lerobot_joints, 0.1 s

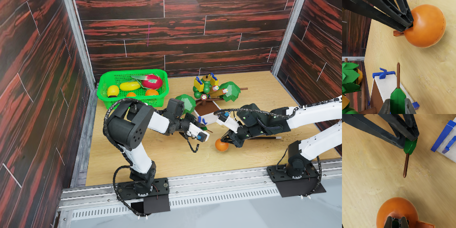R joints 64 62 28 -12 4 8, 146 -45 88, 37 58 -73, 82 -58 -4, 9. L joints -36 77 25 17 35 96, 212 35 98, 21 -86 -47, -38 38 -85, 20. Camera -462 256 835, 72 -9 -68, -12 -99 0
{"right_j1.pos": 63.6, "right_j2.pos": 62.2, "right_j3.pos": 28.0, "right_j4.pos": -12.2, "right_j5.pos": 4.4, "right_j6.pos": 7.9, "right_grip.pos": 10, "left_j1.pos": -36.5, "left_j2.pos": 76.6, "left_j3.pos": 24.9, "left_j4.pos": 16.8, "left_j5.pos": 34.6, "left_j6.pos": 95.7, "left_grip.pos": 21}

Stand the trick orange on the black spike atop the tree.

{"right_j1.pos": 63.3, "right_j2.pos": 62.0, "right_j3.pos": 28.8, "right_j4.pos": -11.3, "right_j5.pos": 4.2, "right_j6.pos": 7.7, "right_grip.pos": 0, "left_j1.pos": -36.5, "left_j2.pos": 76.6, "left_j3.pos": 24.9, "left_j4.pos": 16.8, "left_j5.pos": 34.6, "left_j6.pos": 95.7, "left_grip.pos": 9}
